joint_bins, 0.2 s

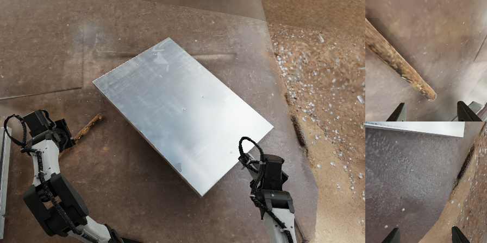R joints 8 76 52 -35 17 -54, 330 -234 149, 53 -22 -82, 68 -47 57, 54. L joints 44 104 73 -29 13 -84, 343 511 94, 50 17 -85, 69 52 51, 54. Camera 53 1 1081, 39 9 -91, 22 -98 0

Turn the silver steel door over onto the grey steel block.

147 131 128 137 137 132 148 125 127 123 138 135 135 148
